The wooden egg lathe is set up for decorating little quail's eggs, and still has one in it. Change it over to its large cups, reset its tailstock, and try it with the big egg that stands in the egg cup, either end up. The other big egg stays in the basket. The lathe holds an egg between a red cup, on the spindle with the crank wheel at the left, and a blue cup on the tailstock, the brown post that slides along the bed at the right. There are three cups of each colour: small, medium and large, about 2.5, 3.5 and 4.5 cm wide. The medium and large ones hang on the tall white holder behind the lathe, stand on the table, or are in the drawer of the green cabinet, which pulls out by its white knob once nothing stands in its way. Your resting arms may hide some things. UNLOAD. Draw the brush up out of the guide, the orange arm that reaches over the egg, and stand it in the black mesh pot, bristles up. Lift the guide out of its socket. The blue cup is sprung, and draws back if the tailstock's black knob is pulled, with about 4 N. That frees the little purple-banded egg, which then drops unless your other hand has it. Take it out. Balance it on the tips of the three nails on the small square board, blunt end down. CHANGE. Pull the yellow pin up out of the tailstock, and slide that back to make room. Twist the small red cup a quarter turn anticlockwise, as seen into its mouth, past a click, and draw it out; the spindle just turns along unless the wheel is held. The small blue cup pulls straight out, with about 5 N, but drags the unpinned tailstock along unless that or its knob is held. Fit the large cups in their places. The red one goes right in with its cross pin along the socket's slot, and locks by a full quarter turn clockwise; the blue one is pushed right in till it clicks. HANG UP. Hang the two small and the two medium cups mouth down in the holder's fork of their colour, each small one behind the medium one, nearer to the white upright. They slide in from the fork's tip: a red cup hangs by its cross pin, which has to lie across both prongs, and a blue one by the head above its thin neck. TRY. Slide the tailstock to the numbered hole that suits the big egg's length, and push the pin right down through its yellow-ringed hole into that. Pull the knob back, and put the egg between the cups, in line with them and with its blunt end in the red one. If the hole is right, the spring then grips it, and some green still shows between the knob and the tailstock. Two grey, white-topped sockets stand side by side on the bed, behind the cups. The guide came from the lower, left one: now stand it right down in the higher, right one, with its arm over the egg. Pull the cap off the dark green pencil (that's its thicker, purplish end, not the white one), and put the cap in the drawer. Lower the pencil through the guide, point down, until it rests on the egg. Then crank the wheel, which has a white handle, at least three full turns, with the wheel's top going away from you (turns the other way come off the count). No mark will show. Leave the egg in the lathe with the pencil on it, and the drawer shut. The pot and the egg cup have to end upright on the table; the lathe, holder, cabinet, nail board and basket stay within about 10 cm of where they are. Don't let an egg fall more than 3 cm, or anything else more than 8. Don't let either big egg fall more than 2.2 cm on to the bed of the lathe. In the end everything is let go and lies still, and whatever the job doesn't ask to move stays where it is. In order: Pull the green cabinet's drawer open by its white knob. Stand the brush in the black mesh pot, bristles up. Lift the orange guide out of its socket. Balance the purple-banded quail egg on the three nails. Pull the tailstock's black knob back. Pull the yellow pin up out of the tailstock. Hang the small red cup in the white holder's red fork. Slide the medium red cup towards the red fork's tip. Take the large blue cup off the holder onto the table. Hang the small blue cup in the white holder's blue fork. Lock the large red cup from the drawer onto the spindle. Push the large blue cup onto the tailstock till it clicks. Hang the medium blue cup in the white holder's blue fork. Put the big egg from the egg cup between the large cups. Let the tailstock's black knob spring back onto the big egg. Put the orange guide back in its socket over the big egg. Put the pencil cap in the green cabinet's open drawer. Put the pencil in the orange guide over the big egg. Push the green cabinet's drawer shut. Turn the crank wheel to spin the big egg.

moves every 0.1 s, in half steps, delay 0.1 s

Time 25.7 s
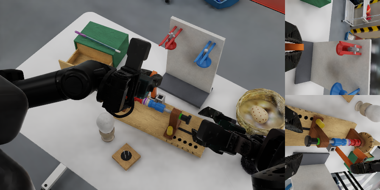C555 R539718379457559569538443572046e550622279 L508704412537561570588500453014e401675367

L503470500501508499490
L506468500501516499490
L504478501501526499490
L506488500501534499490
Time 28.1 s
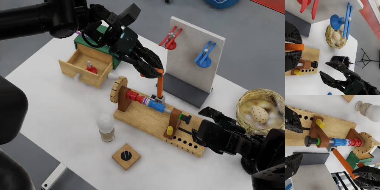C555 R539718379457559569538443572046e550622279 L514698408574560469462500408014e389646393

L506506502500520500490
L504508504500510500490
L500506500
hold
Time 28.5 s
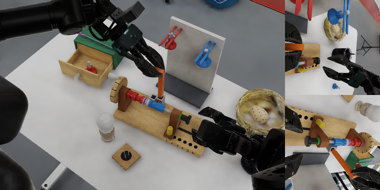C555 R539718379457559569538443572046e550622279 L515700408570560462453500412014e394645393

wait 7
L499504499
L499508499
L497512500
L497514500
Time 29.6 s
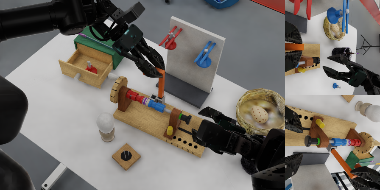C555 R539718379457559569538443572046e550622279 L515700408570560462452500412014e395645393

L499516499
L500518497
L499514499
L494516498500500506490
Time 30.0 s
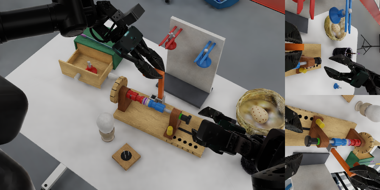C555 R539718379457559569538443572046e550622279 L515702408570560461452500412014e395645392

L490522496501500511490
L489520498501498508490
L493524499499498499490
L497528500500498494490
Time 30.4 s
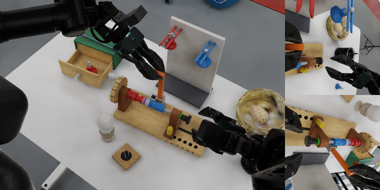C555 R539718379457559569538443572046e550622279 L515704408570561462452500412014e395646392

L499526501502498494490
L500518503
L500516503
L500512503
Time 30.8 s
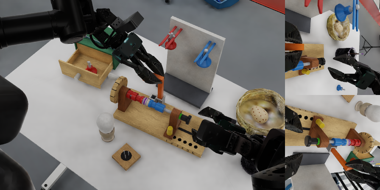C555 R539718379457559569538443572046e550622279 L515707408571560463452502412014e395648391

L497508503
L497508503
L497508503
L497508503
L497508503
L497508503
L497508503
L497508503499498501514
L497508503499498501514
L497508503500498503513
